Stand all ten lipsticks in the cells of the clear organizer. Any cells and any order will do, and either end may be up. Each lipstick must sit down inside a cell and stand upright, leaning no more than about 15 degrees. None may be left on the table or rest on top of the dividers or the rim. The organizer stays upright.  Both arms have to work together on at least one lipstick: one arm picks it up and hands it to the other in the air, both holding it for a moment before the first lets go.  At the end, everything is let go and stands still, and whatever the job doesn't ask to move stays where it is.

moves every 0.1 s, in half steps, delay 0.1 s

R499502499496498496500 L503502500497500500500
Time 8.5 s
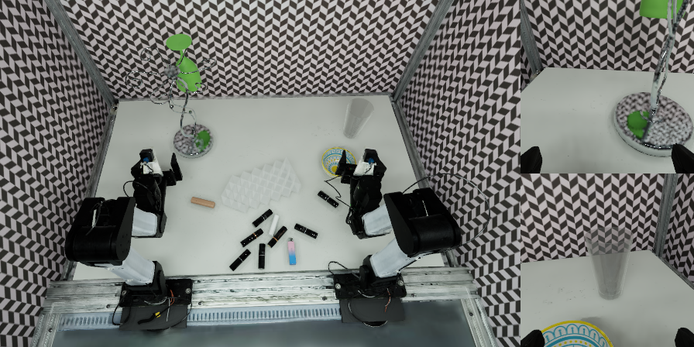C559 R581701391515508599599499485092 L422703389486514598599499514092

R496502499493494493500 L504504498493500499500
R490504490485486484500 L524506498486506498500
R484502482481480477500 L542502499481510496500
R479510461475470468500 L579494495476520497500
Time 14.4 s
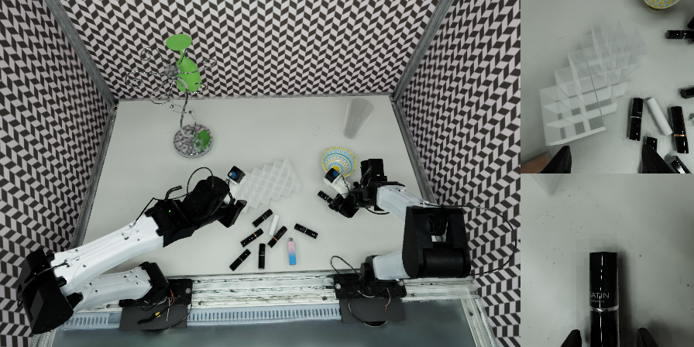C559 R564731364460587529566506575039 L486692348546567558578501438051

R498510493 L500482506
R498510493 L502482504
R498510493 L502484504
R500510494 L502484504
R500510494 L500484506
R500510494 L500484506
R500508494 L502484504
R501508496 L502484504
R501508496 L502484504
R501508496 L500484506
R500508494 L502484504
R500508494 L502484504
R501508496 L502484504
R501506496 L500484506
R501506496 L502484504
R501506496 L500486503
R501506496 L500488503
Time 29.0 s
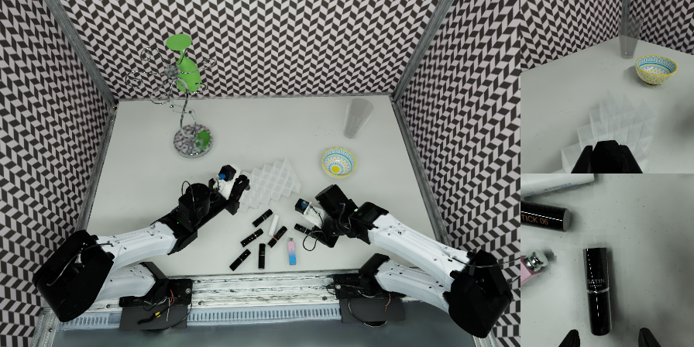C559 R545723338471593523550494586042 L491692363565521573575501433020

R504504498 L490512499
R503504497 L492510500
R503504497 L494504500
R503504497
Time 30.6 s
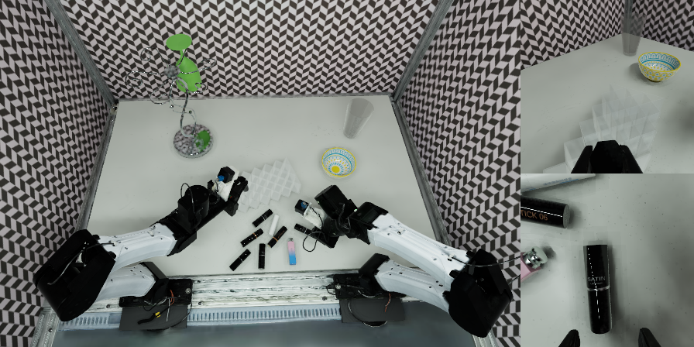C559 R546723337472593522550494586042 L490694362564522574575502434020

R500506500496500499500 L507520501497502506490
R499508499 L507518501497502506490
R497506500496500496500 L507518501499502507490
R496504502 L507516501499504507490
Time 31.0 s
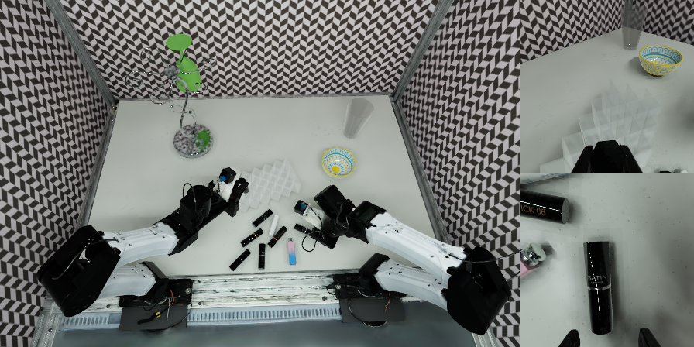C559 R546725337474594520550495587042 L490697363563525573575502434020

R496506502496498496500 L507516501500504506490
R493502504497498497500 L508516500500504506490
R492502506497498497500 L506516500500502506490
R490502505497498497500 L506516500497502506490
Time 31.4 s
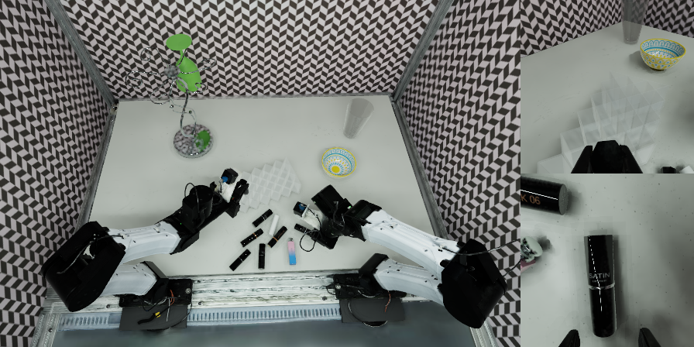C559 R547727336477596516549497587042 L491700363563527573575503434020

R490502505497498497500 L507518498497504506490
R490502505497498497500 L507520498497504506490
R490502507497498497500 L506520503497502506490
R490502507497498497500 L506520505
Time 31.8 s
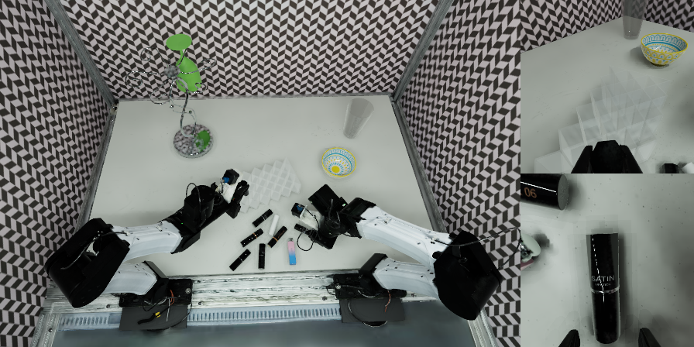C559 R546729336480597513548498588042 L491702363563529573575503434020

R490502507497498497500 L506524505496500504490
R489504506497496497500 L506522505496498502490
R490504505497496497500 L504516504
R490504505497496497500 L504514504496498499490
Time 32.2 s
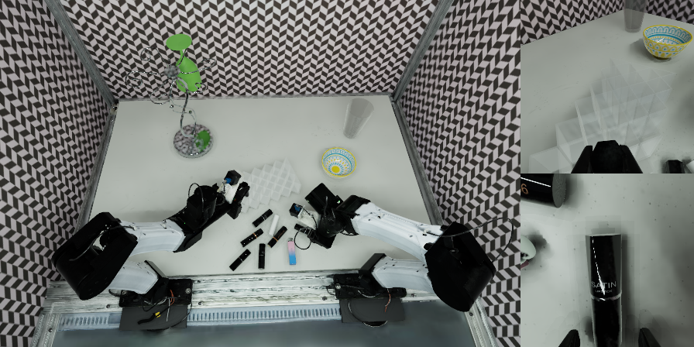C559 R546730336484598509547500588042 L491705364561532572576503435020

R489502506497498497500 L506514503
R489502506497498497500 L504516501494500500490
R490502507 L504518501
R493504504497498497500 L504518501494500500490
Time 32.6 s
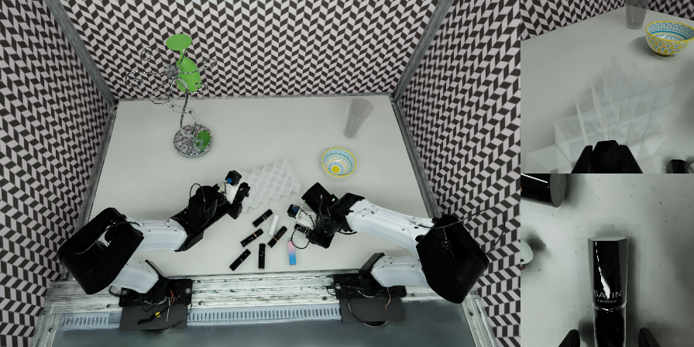C559 R546732336486599506547501588042 L491707364561533572576503435020

R495502506 L504520501494498500490
R493502507499500499500 L504520501494498500490
R493500507 L504520501494498500490
R493500507499500499500 L506520500494500500490
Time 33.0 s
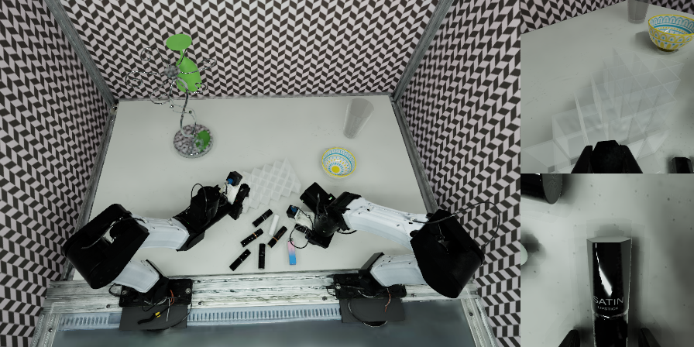C559 R546733335488599504546502589042 L491710365560535572577502436020

R493500507 L507520498497502503490
R495500506 L508518497497504506490
R496500504 L506518497497504506490
R497500503 L503516500
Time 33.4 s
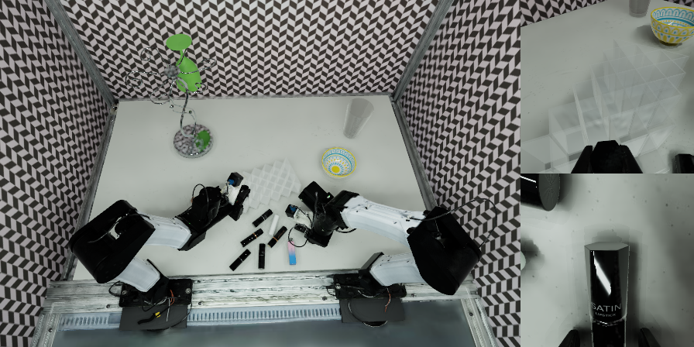C559 R546733336488599504546502589042 L491712365559536572577502436020

R497500503 L504514498
R497500503 L506510497
R497500503 L504506498
R497500503 L504506498
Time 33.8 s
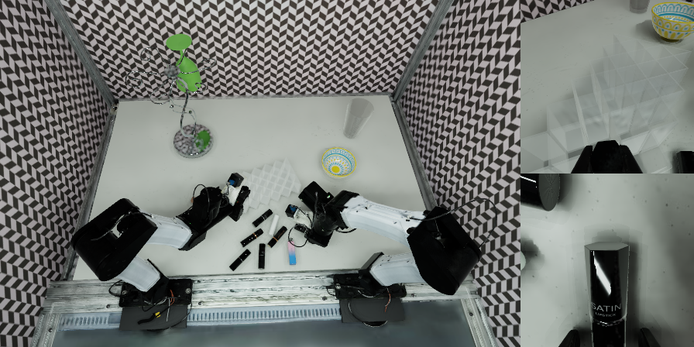C559 R546733336488599504546502589042 L491713365559537572577502436020

R496500504 L504506498
R497500503 L504506498
L504506498
R500500500 L500500500500500500490
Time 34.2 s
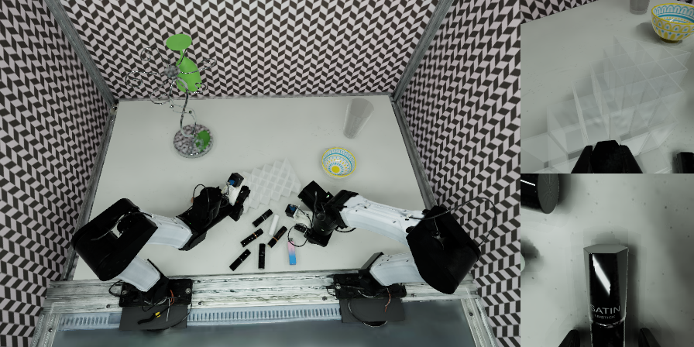C559 R545733336488599503546502589042 L491713365559537572577502436020

hold
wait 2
R500500500500500500468 L501502499500500500514
R500500500500500500468 L501502499500500500510
R500500500500500500482 L501502499500500500507
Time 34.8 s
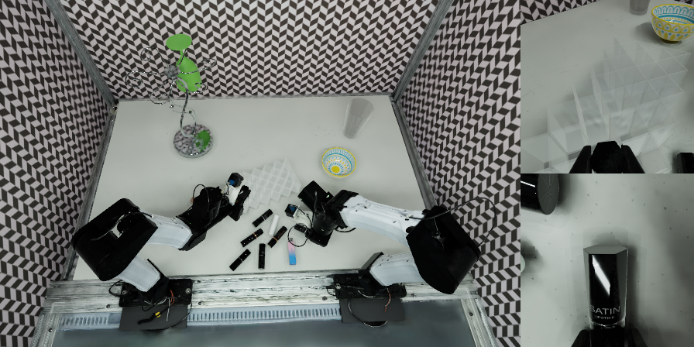C559 R545733336488599504546502589019 L491713365559536572577502436031

R500500500500500500491
R500500500500500500491 L500506497
R501500499500500500491 L500506497
L500506497
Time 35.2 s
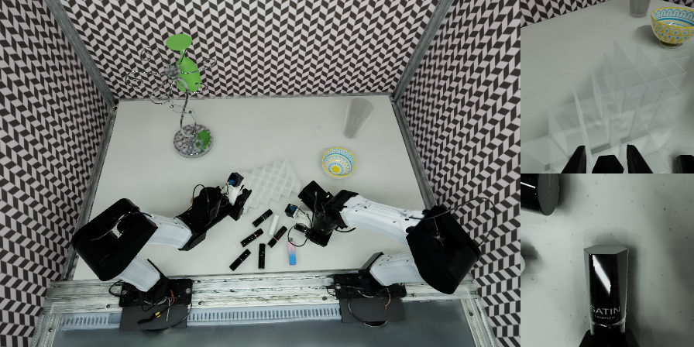C559 R545733336488599504546502589019 L491713365559536572577502436030

R500496500503500503490 L501496499500500500500
R499490501506500505490 L500488497501500499500
R489474509518502519490 L498464496501500490500
R482458513526504530490 L498444493499498483500
R466438528538506547490 L500426489488494469500
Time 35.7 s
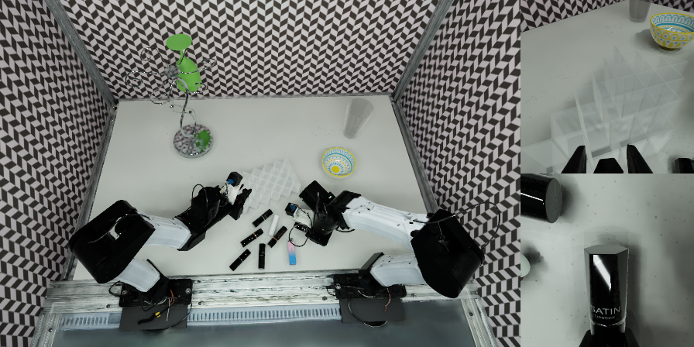C559 R544730338482598511546499589019 L491707365560531574577501437030

R448422541544508558490 L499422483476492461500
R426410559543510565490 L501426479462492456505
R408400572539508569490 L503428476455494452505
R392396586533506570490 L506442476452496458508
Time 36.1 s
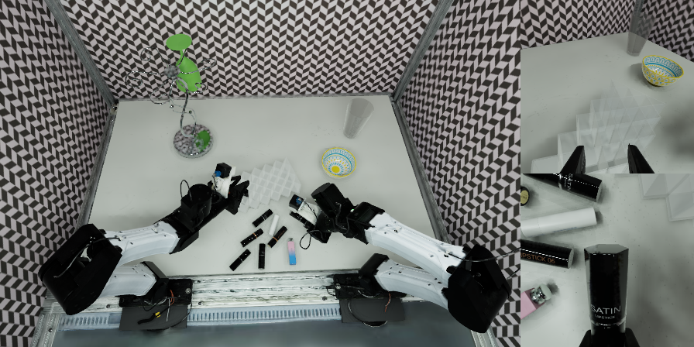C559 R536718344457584532550492586019 L490692364562522575578478442034

R383390593532506568490 L505460474452498463506
R379396597526502563490 L517476488460500476509
R376394600523500560490 L528480502466502484506
R387398591522500556490 L531486510476502491508
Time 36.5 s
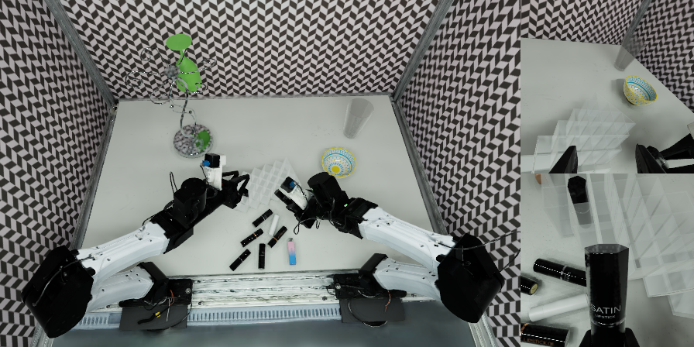C559 R521710357440569541553496585019 L490684363564524573574456450045

R402402575522498553490 L530494512481504496505
R428408556520498546490 L523504502487504499500
R443412543520498540490 L517506497490506502500
R460422531517498532490 L514500494494506500500
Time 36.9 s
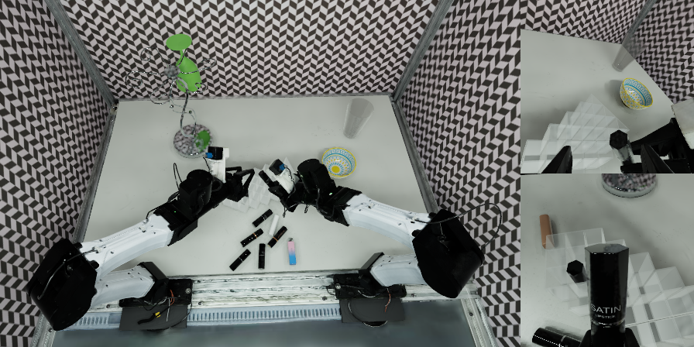C559 R510703365430555544553499585019 L492684365563527573574452453049

R471434522514498526490 L513496495494506500500
R479448516511498521490 L513494495496504499500
R485458513508500518490 L513494495496504499500
R486464512506500514490 L513494495
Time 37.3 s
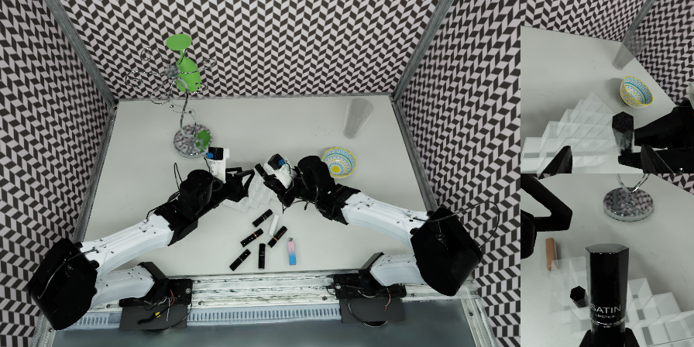C559 R508699367426549546552499585019 L492684365564527572574451453049

R489468512505500513490 L513494495
R490470510505500513490 L513494495
R490468510505500513490 L513494495
R490468510505500513490 L513494495
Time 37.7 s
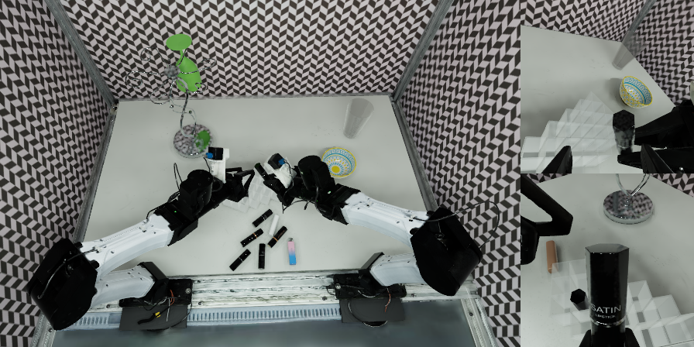C559 R507699367426549546553500585019 L493684365564527572573451453049

R490470510505500513490 L510494498
R490468510506500511490 L507498498
R490468510506500511490 L504502498
R490470510506500511490 L503504497
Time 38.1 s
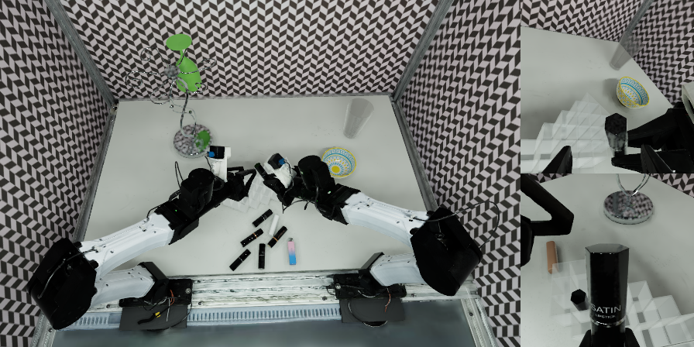C559 R507699367426549546553500585019 L494683365565527571573451453049

R490470510506500511490 L501504499
R490470510506500511490
R490470510506500511490
R490470510506500511490
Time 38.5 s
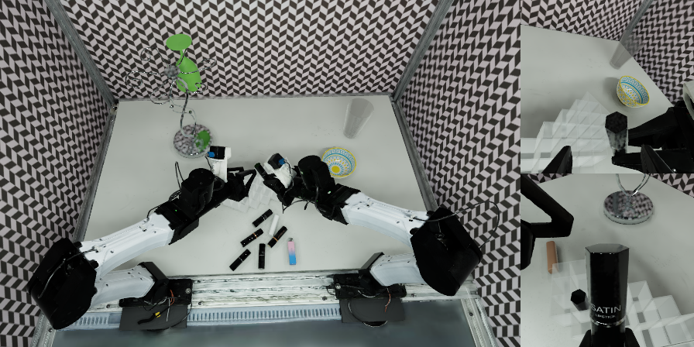C559 R507699367426548546553500585019 L494683364565527571573450453049

R492472509505500510490
R493478507503500508490
R496484504
R499492501
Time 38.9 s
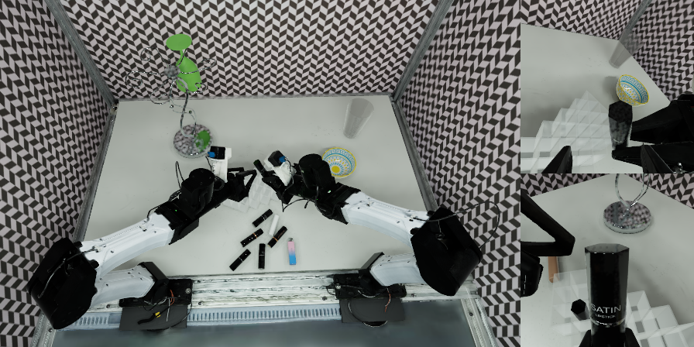C559 R506696368424545547553500585019 L494683364565528571573450453049

R499494501
R499494501
R500496503
R500496503
R500496503
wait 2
R500498500 L506496503
R500502500 L509492505
L517488511500500497500
L523488513498500496500
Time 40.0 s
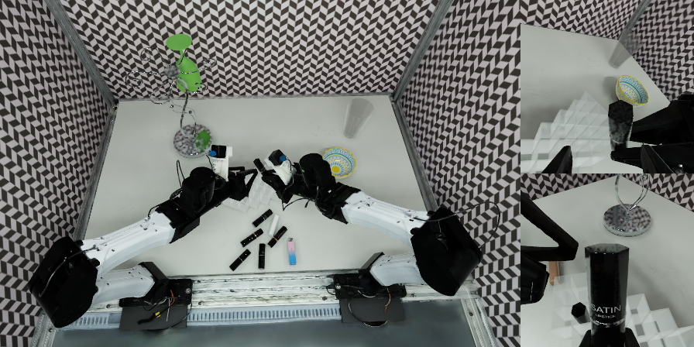C559 R506695369423544547553500585019 L495682365565528570572450452049

R501504499 L527494515496502496500
R501506499 L527496517
R501506499 L525498518496500499500
R501506499 L523500516
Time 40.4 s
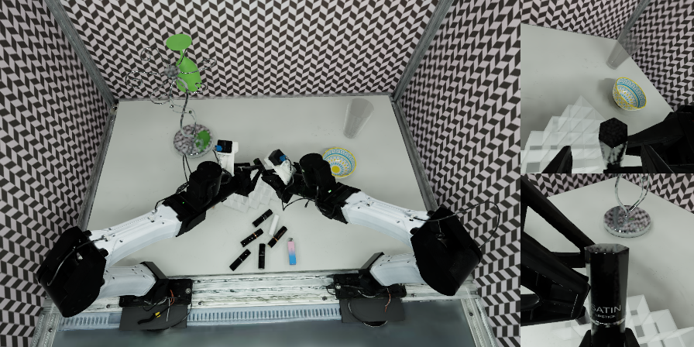C559 R506695369423543547553500585019 L499682368566530569572449453049

R501506499 L517500514
R503506497 L510502510
R503504497 L506502505
R503504497 L504494504
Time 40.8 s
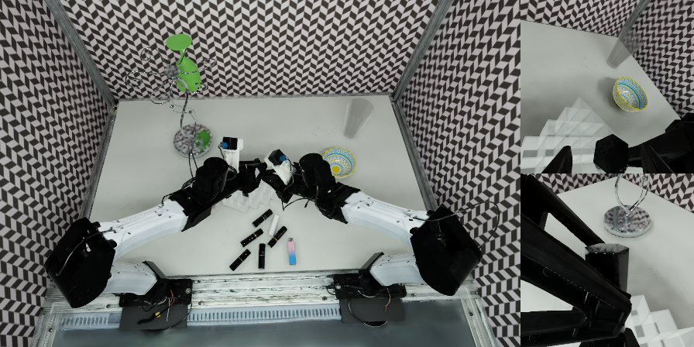C559 R506695369423543547553500585019 L501684370566531569573449454049

R503504497 L504494501501500499500
R503504497 L504494498
R503504497 L503496497
R503504497
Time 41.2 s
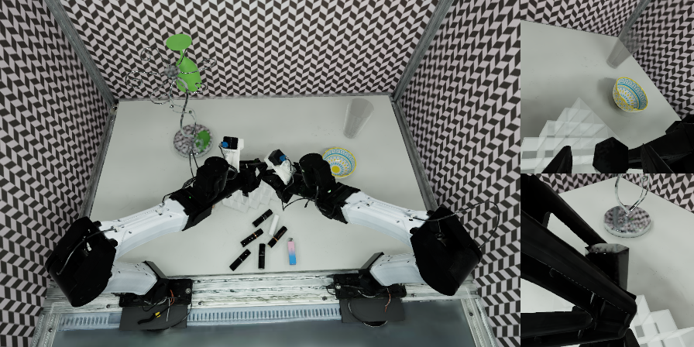C559 R506695369423543547553500585019 L501683370566531569572449454049

R503504497
R503504497
R503504497
R501504499
R501504499
R501504499
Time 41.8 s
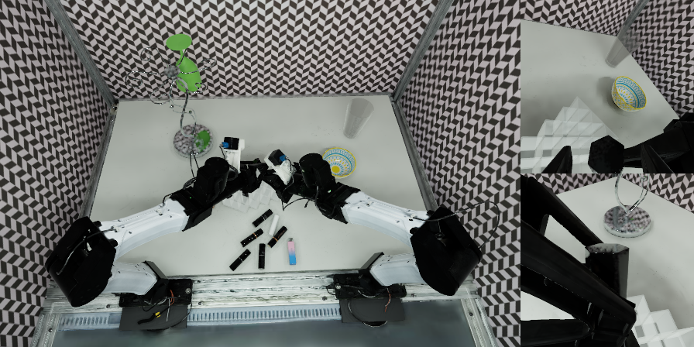C559 R506695369423543547553500585019 L502683370566531568572448454049

R501504499
R501504499
R501504499
R501504499
R501504499
R501504499
R501504499
hold
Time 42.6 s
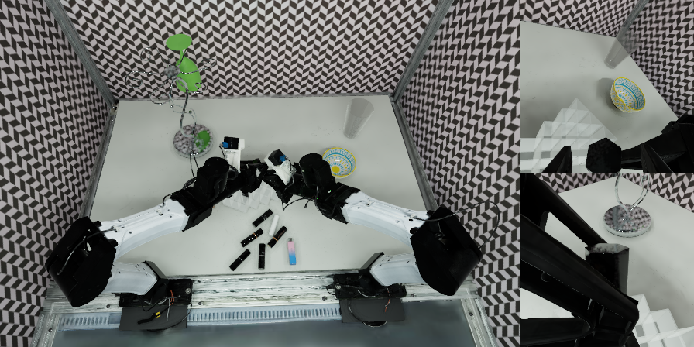C559 R506696369423544547553500585019 L502683370566530568572448453049

hold
hold
hold
hold
hold
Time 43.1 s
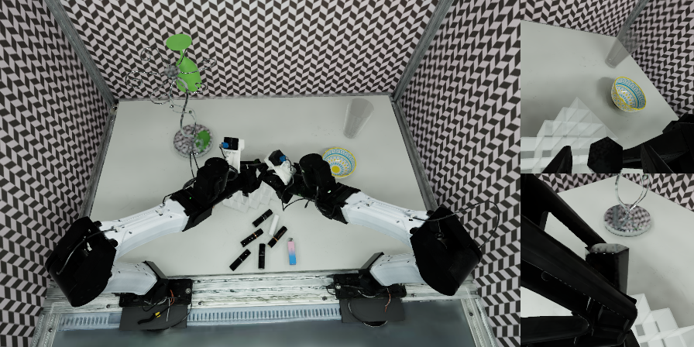C559 R506696369423544547553500585019 L502683370566531568572448454049

hold
L500500500500500500461
L500500500500500500461
L500500500500500500479
L501498499500502500491
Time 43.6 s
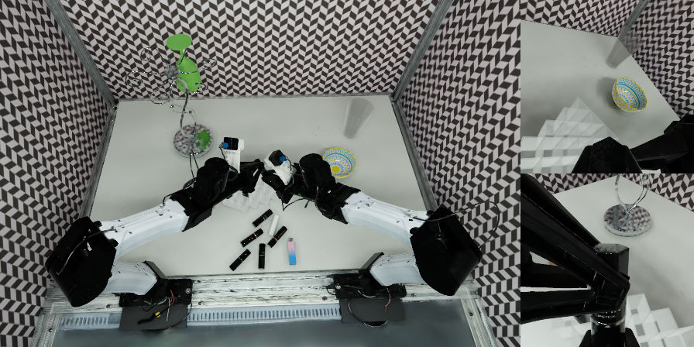C559 R506696369423544547553500585019 L502683370566531569572448454020

L501498499500502500491
L501498499500502500491
L501498499
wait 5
R500500500499500499524
R500500500499500499524
R500500500499500499517
